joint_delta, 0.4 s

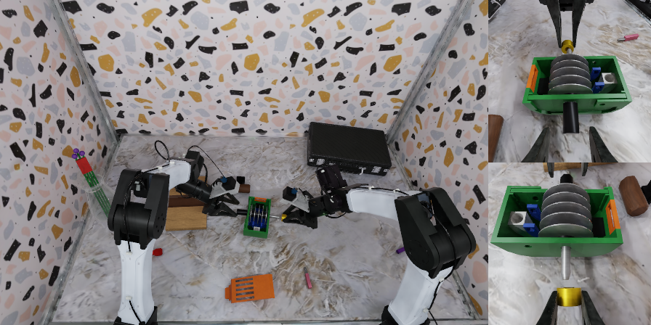R joints 19 106 58 -16 -41 -53, 338 -80 58, 12 72 -68, 99 -16 1, 23. L joints -12 124 84 -48 59 87, 363 86 66, -15 -85 -51, -99 17 0, 40. Camera -136 88 848, 66 -4 -75, -2 -100 3

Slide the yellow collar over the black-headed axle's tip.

R499500501501499499477 L480500474559504464499
